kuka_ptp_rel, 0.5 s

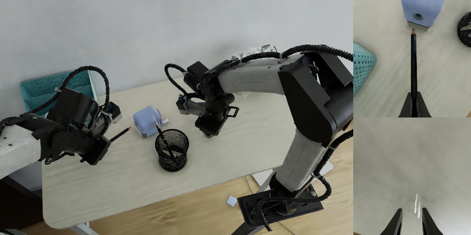R joints 25 98 55 -48 0 -21, 247 -193 26, -2 0 -100, 72 -70 -1, 27. L joints -36 79 47 -34 6 14, 237 116 87, 26 -32 -91, -78 -62 -1, 6. Camera -122 2 740, 52 -13 -84, -23 -97 0

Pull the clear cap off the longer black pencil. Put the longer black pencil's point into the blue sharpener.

R: PTP_REL {A1 -2.23, A2 1.77, A3 9.05, A4 4.37, A5 -21.75, A6 -27.75}
R: GRIP(59.8)
L: PTP_REL {A1 -0.01, A2 0.05, A3 0.03, A4 0.02, A5 0.00, A6 0.01}
L: GRIP(0.0)
